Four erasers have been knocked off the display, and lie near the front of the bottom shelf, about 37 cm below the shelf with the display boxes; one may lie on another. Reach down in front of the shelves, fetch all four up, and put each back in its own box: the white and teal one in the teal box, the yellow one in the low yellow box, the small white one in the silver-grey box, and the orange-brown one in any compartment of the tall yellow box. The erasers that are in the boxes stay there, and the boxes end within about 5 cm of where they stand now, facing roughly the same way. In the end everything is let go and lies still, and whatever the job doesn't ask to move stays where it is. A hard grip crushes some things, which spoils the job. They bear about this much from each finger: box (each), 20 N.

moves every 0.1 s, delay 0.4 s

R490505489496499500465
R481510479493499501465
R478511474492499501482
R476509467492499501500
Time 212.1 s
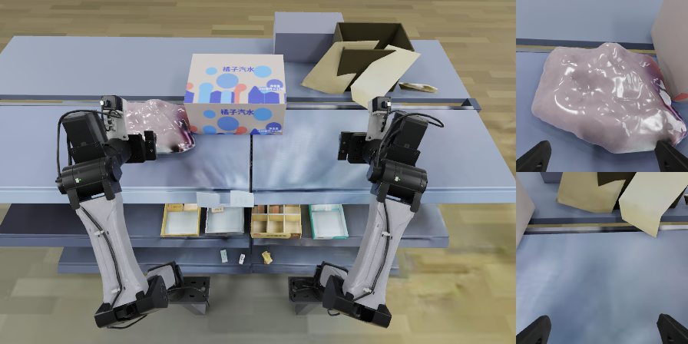C558 R566640362499556583600501500092 L427641362499555584600496504092

R476508464492499501500
R473509462492499501500
R473507461493497501500
R475505461494497501500
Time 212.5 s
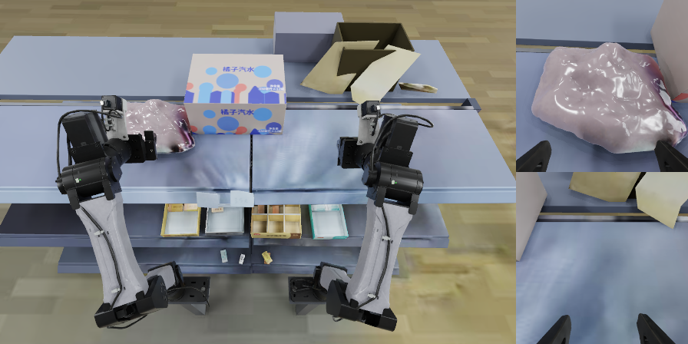C558 R560642358495561579600501505058 L427641362499555584600496504092

R478504463495497501500
R479504463495496502500
R481504463495495503500
R488503469496497503500
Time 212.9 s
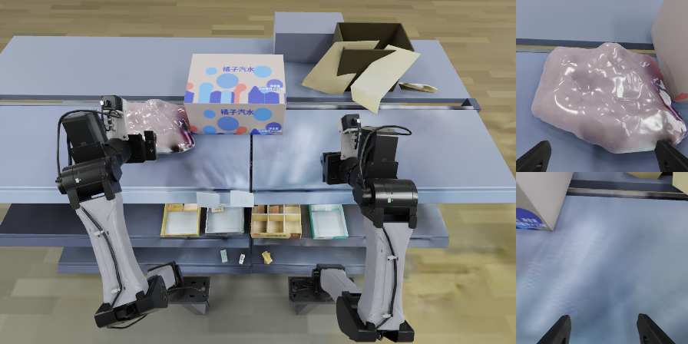C558 R547645347486567573599503516058 L427641362499555584600496504092

R488504469496496503500
R486507468496495504500
R491506474497497503500
R494512477495498503500
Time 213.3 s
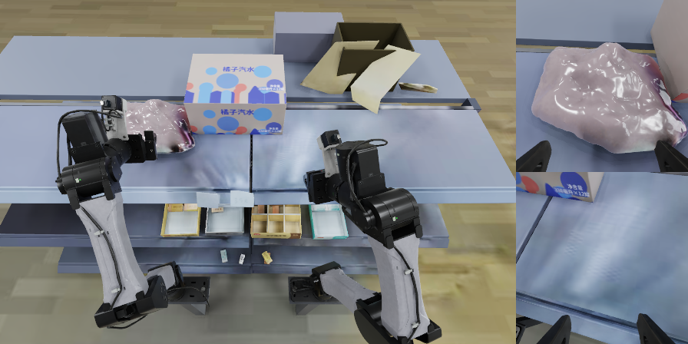C558 R537647337476571567596506528058 L427641362499555584600496504092

R493517478494498503500
R493516482495497502500
R491519483495497501500
R490520484496498502500
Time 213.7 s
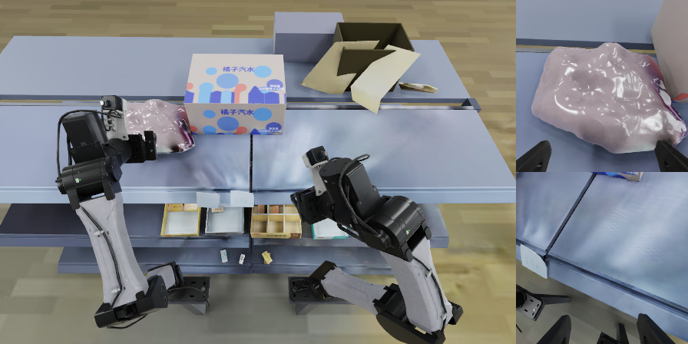C558 R529649327464572560590511541058 L427641362499555584600496504092

R486523482496495502500
R486525486497497502500
R484524490498498502500
R479525491499497503500
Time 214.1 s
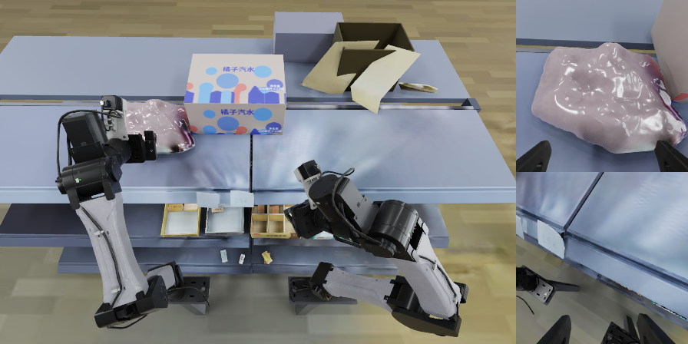C558 R524655319457575550585515550058 L427641362499555584600496504092

R481516495500499504500
R480516496501499505500
R478518496502499505500
R476526494501498503500
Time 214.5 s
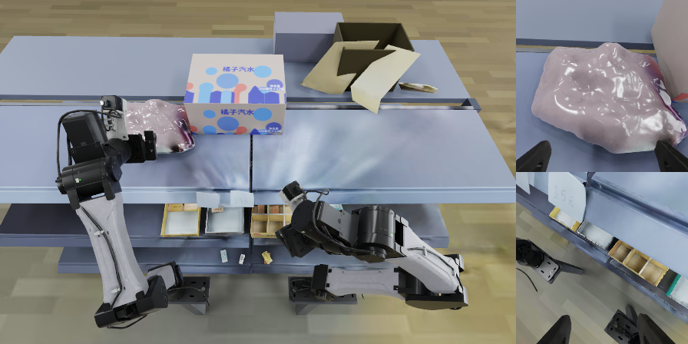C558 R519668311455581538579515560058 L427641362499555584600496504092

R479518497502500504500
R478518499502501505500
R476520499502501505500
R475528498502500503500
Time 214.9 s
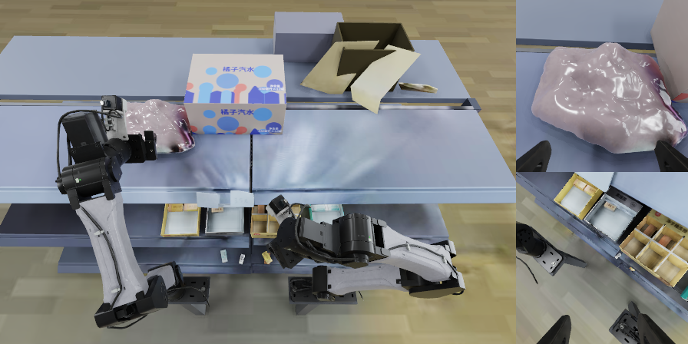C558 R513677307455583533575515565058 L427641362499555584600496504092

R478519500502500504500
R476520501503501504500
R474523502503501504500
R473531501502501502500
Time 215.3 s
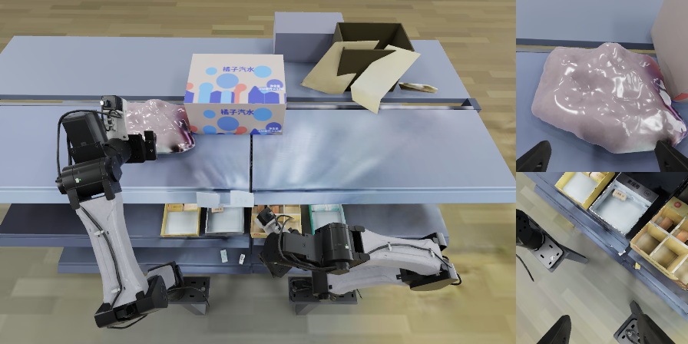C558 R508688304455584531573514567058 L427641362499555584600496504092

R477522502502502503500
R476520503503502504500
R474523503503502505500
R474530504503502504500
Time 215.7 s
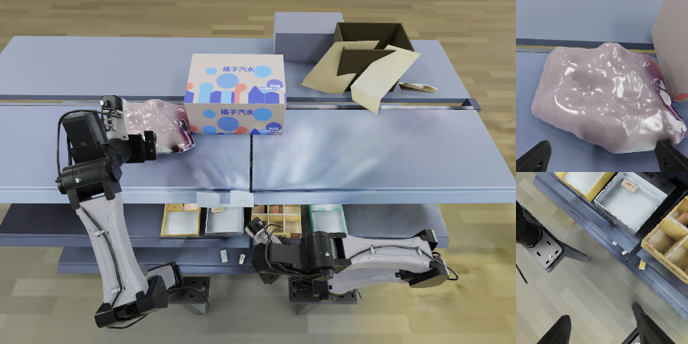C558 R503698303457585530572512568058 L427641362499555584600496504092

R478522504503503504500
R477521505503503505500
R475523506503503506500
R475532507503503504500
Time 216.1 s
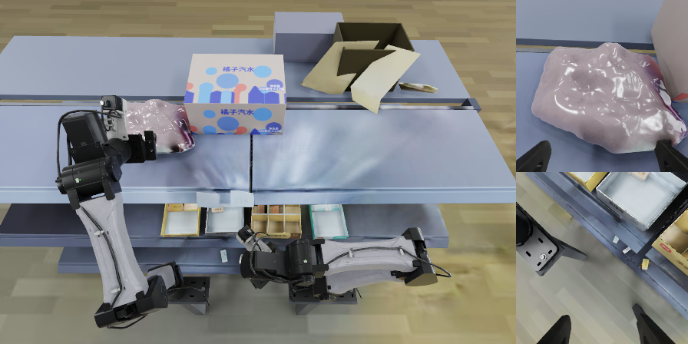C558 R498709303459586530572510569058 L427641362499555584600496504092

R479524507503503504500
R478522507504503505500
R477523508504503506500
R478533509504503505500
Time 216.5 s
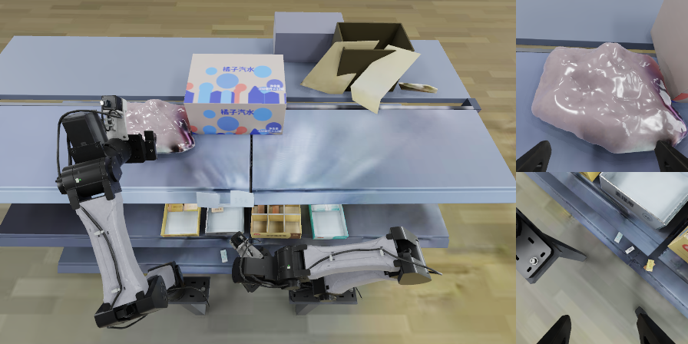C558 R494720302461587530572509568058 L427641362499555584600496504092

R482524509504503504500
R481523509504504506500
R479524510504504507500
R483533511505504505500
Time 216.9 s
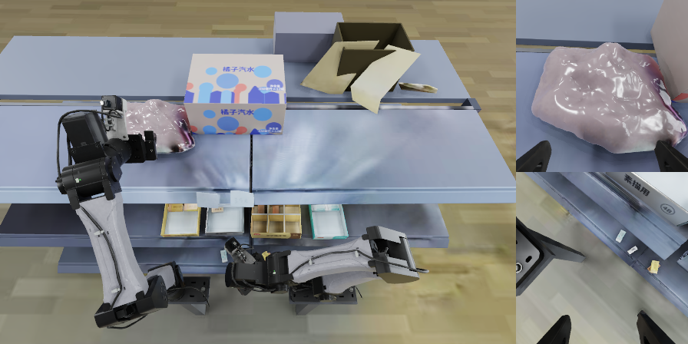C558 R490731302462587531573508568058 L427641362499555584600496504092

R485537511505505504500
R483535512505505506500
R482530512505506508500
R484530511506507508500
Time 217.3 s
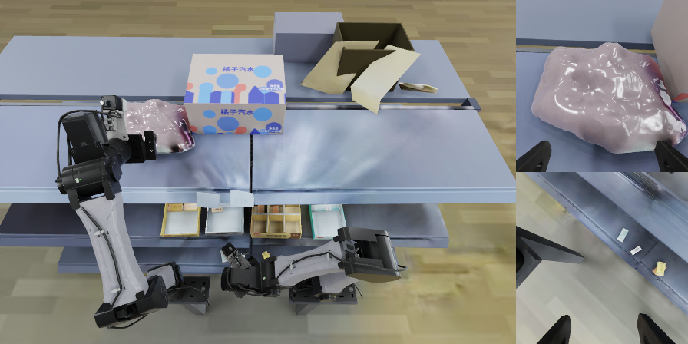C558 R487743303463588531573507568058 L427641362499555584600496504092

R486531511506508508500
R488531510506508507500
R491532508506508506500
R490533505507507507500
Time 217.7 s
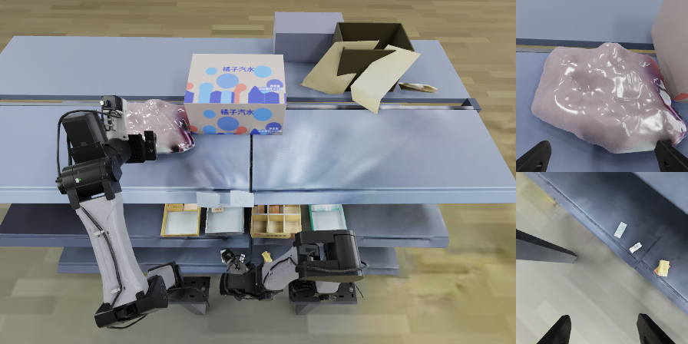C558 R486755303465588533574505567058 L427641362499555584600496504092

R490531504507506506500
R487531507508507507500
R482530510508507508500
R481531511509507508500
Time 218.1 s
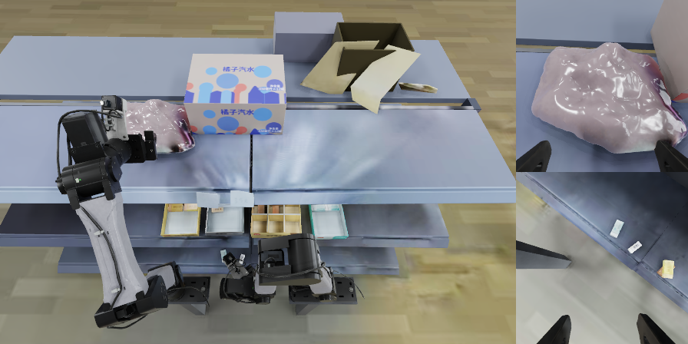C558 R486770305468587538578502563058 L427641362499555584600496504092

R485532516508507506500
R488531521508508505500
R491532526508508504500
R494524525508508503500
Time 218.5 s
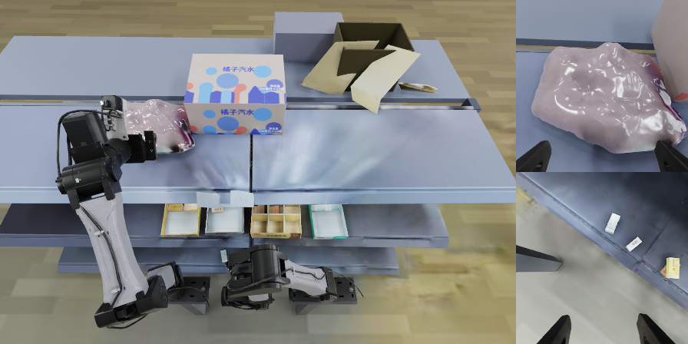C558 R486784305469585543580499560058 L427641362499555584600496504092

R495524529508509501500
R494524532508509501500
R494529537508510500500
R501523531507508498500
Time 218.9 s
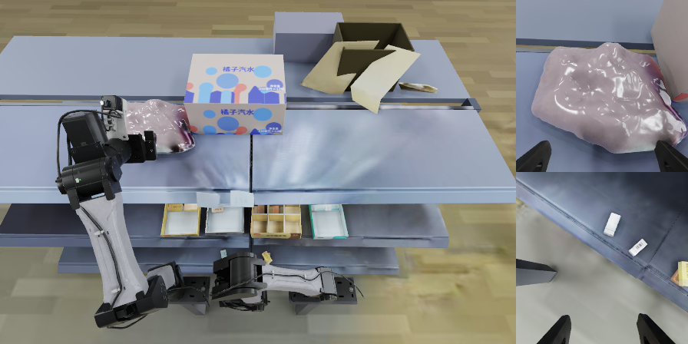C558 R484794308470583546583499556058 L427641362499555584600496504092

R500522531507507497500
R496522533507508498500
R493527538507509498500
R501521531506508496500
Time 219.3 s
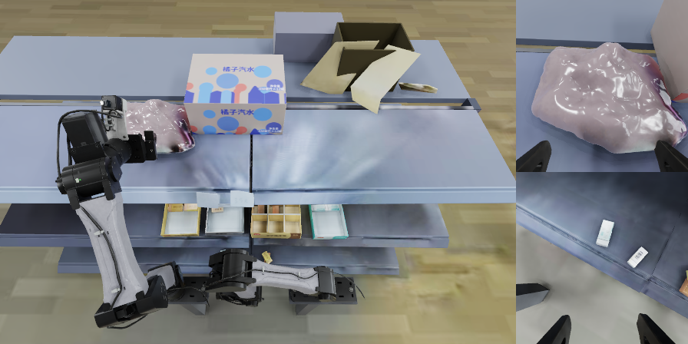C558 R481804317473581552588499547058 L427641362499555584600496504092

R502520530506508495500
R501522530506508494500
R499525533506509494500
R504523529506508493500
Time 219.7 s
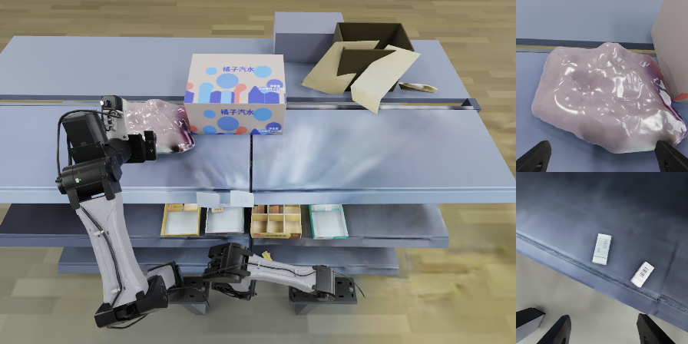C558 R475810324474579555591501541058 L427641362499555584600496504092

R508520523505507492500
R509518518505506492500
R509516516504506493500
R510514515504506493500
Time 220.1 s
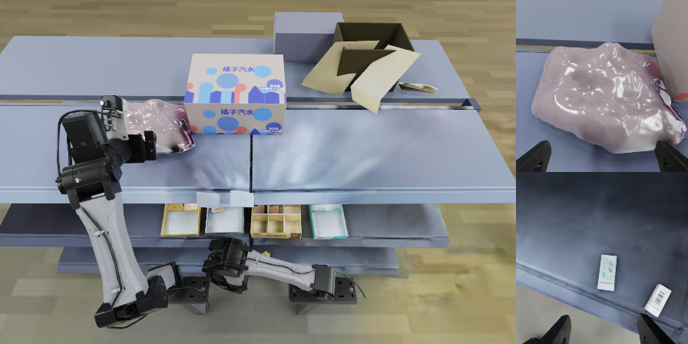C558 R469816332475577559594504534058 L427641362499555584600496504092

R513513514504506493500
R514512512504505493500
R514512511503505494500
R514512511503505494500
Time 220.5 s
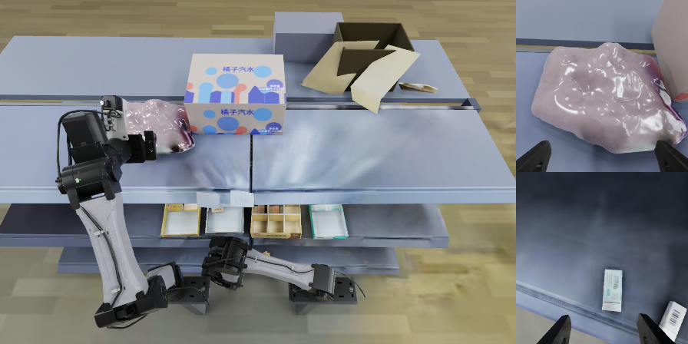C558 R465819337477575562595504530058 L427641362499555584600496504092

R512512512503505494500
R513511510503505494500
R515510508503505494500
R517509506503504494500
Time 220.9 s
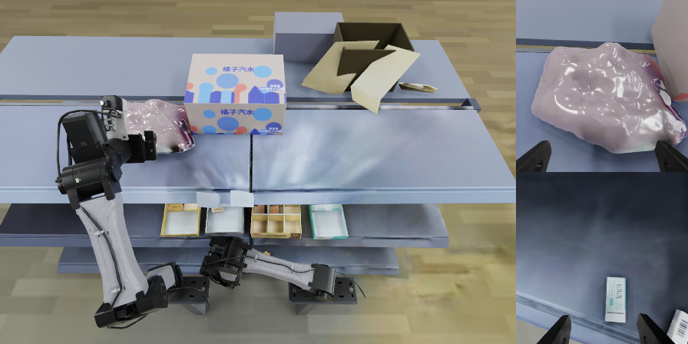C558 R463821339478575563596504529058 L427641362499555584600496504092

R518509506503504494500
R518508505503504494500
R517507506503504494500
R514506505502504495500
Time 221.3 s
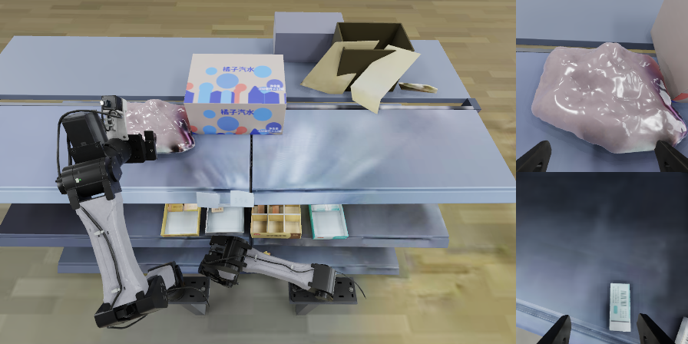C558 R462822340479574563596504528058 L427641362499555584600496504092

R510504504501503497500
R504501502
hold
hold
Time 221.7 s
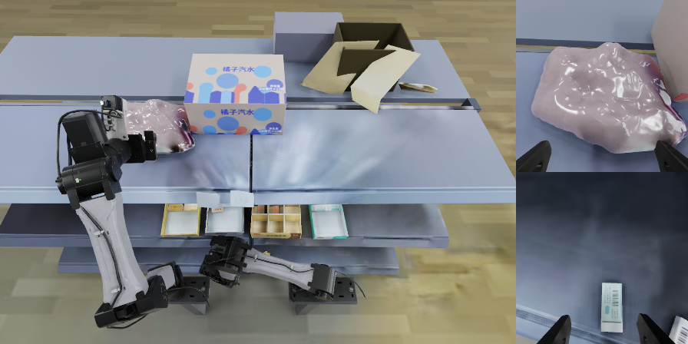C558 R465823341482574565597500526058 L427641362499555584600496504092

hold
hold
hold
R498505501500500500504
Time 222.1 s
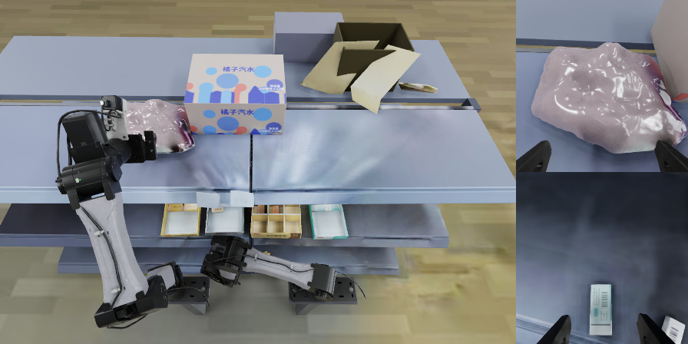C558 R467823342485574566597498524058 L427641362499555584600496504092

R497510502
R498515503
R501518503
R503518503
R503515503500501499500
R502511502
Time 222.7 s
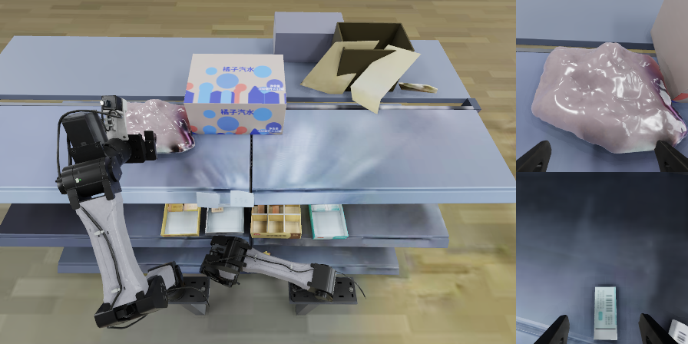C558 R465825343484573566597499524061 L427641362499555584600496504092

R501509502
R501509502
R501509502
R502509501
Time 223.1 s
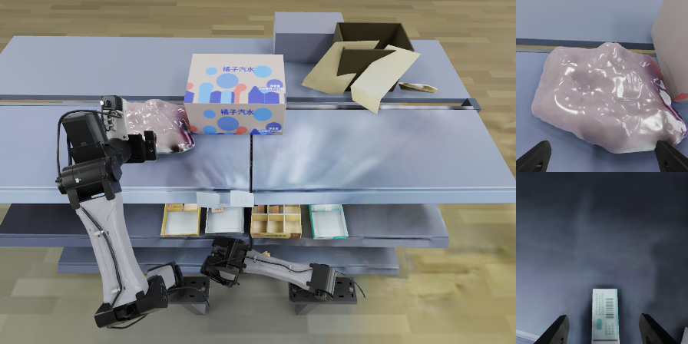C558 R465830343485573566597499523061 L427641362499555584600496504092

R503509501
R502506501
R502503501
R502501501
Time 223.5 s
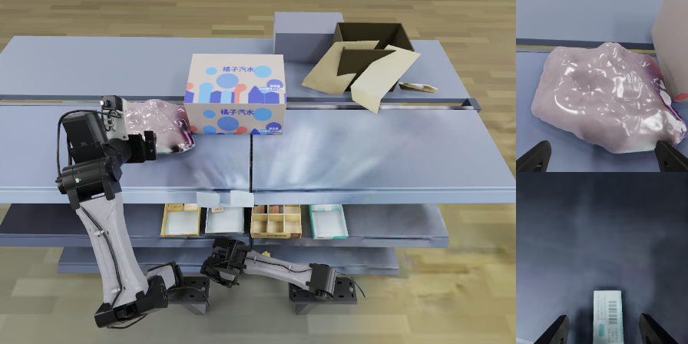C558 R465833344485573566597499523061 L427641362499555584600496504092

hold
hold
hold
hold
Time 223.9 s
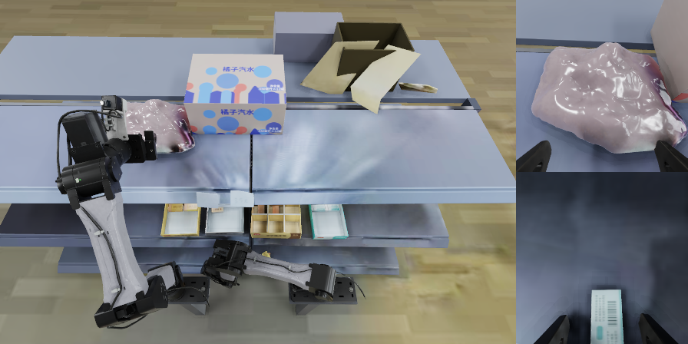C558 R465835344486573566597499523061 L427641362499555584600496504092

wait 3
R501501500500500499460
R501501500500500499460
R500500500500500499460
R500500500500500500475
R500500500500500500476
R500500499500500500476
R500500499499500500476
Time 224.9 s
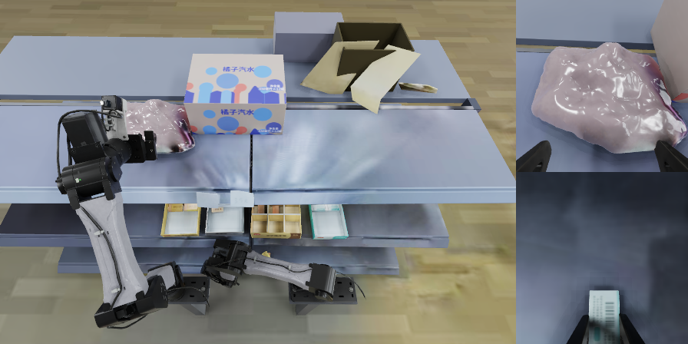C558 R465835344486573566597498522024 L427641362499555584600496504092

R498484498500499501490
R496468497500498503490
R505454486498495502490
R501441479498493505490
R490442476498491509490
R483449473498490510490
R485459469497489509490
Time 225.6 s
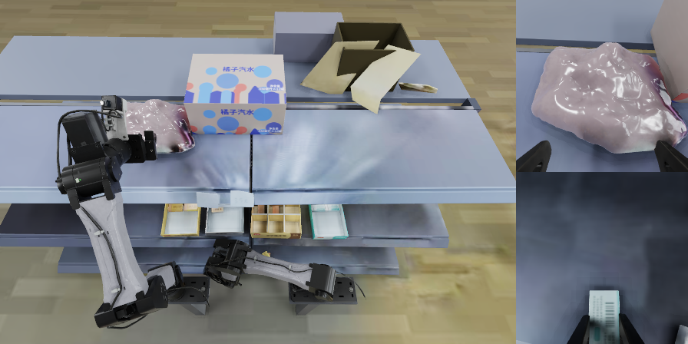C558 R475832341492576565597491523024 L427641362499555584600496504092

R486470476497491508490
R488471475496492507490
R492470473496492505490
R494466468495491505490
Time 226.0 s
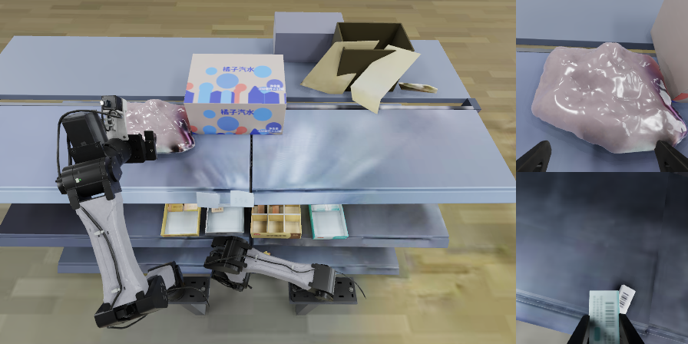C558 R481819334490577563595489529024 L427641362499555584600496504092

R491470473496493506490
R499466466494492503490
R509461459492492499490
R517449452490489494490
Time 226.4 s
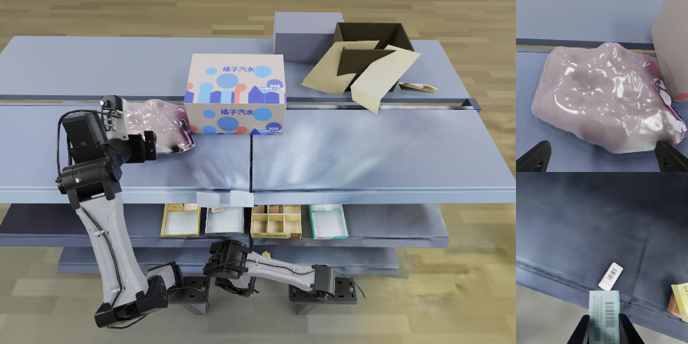C558 R486815328489579560593486535024 L427641362499555584600496504092

R519445451490489491490
R519441460489490490490
R522439468490492489490
R527438481490495489490
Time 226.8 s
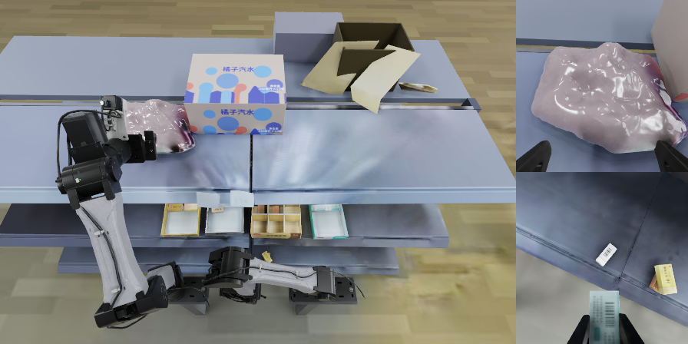C558 R491803316487582555587483546024 L427641362499555584600496504092

R531439489491497488490
R537440496492500487490
R540441501492502487490
R546442505494503487490
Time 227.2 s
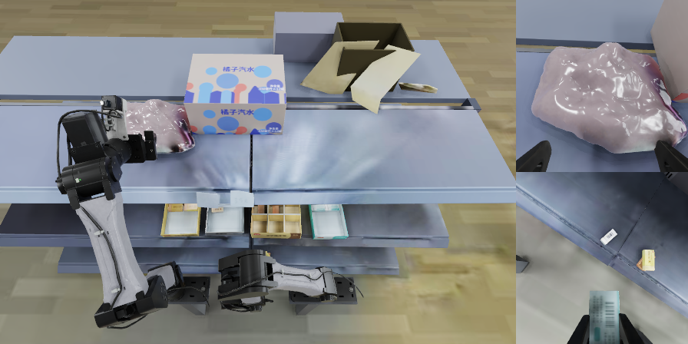C558 R493785308486586549582482554024 L427641362499555584600496504092

R551444505495503487490
R554446504496502487490
R555447505496503488490
R557449507497503490490
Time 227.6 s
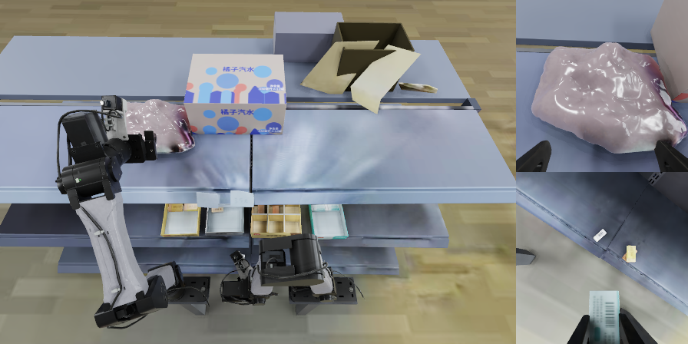C558 R497764308490589545583483553024 L427641362499555584600496504092

R555449508497503492490
R551449510498501495490
R548450511500500497490
R546454513502498499490
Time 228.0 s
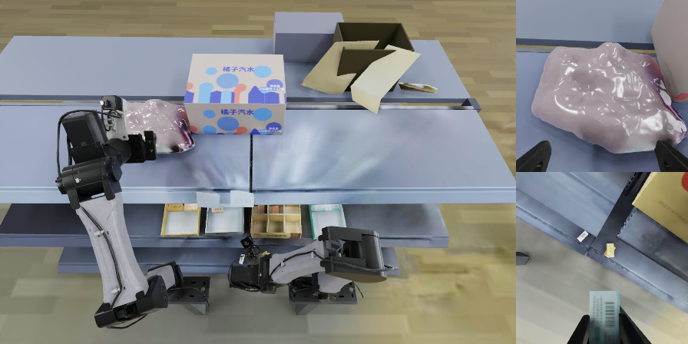C558 R510743313496589545586480547024 L427641362499555584600496504092

R544457515503497501490
R540464517506498503490
R535470516507498505490
R521482509505495504490
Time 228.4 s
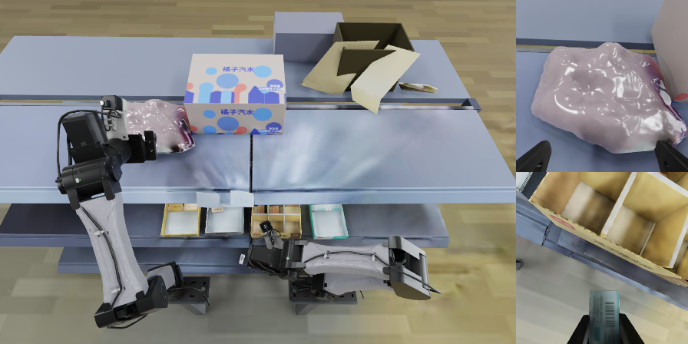C558 R523726319496588548590482540024 L427641362499555584600496504092

R515487509506495505490
R512491511508495506490
R513494516511498508490
R510499519513498509490
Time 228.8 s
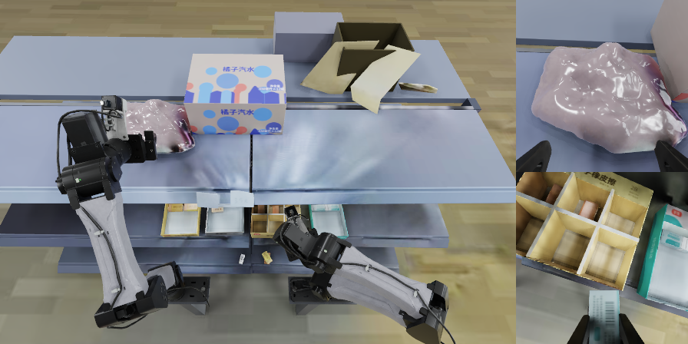C558 R538716327498583556594483528024 L427641362499555584600496504092

R504503524514495509490
R501500530517494509490
R502499536519493508490
R504498541520492508490
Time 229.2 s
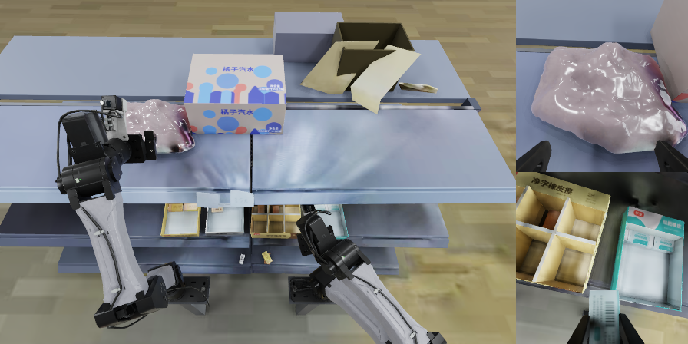C558 R548716329503580560597483519024 L427641362499555584600496504092

R508497541518493507490
R508495539517492506490
R506494536515491505490
R501489531516490503490
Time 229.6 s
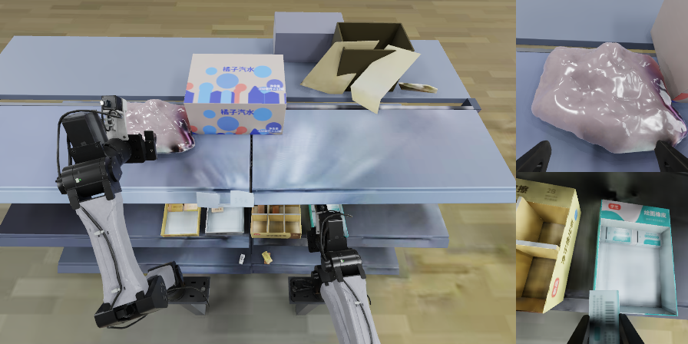C558 R556723334506578562599487506024 L427641362499555584600496504092

R501488528516491502490
R501488525515492502490
R503491521513493502490
R501492519512493502490
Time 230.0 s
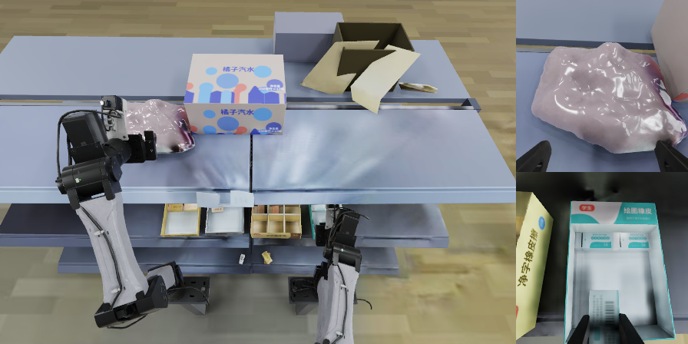C558 R562728339505578562600493501024 L427641362499555584600496504092

R500490519512493501490
R499489519512493501490
R500490518511494501490
R500490517511494501490
